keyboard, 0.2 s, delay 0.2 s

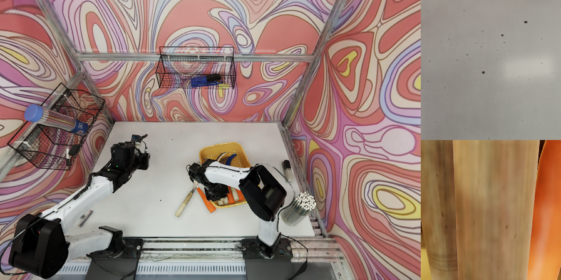R 57 826 344, 33 95 2, 92 -32 23, 22. L -310 709 496, 6 60 80, 99 4 -10, 47. Camera 883, 0 77 64, 100 0 0

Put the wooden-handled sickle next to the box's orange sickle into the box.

R> d1 s1 x22 L> d26 r4 s15 k7 e3 j2 x1
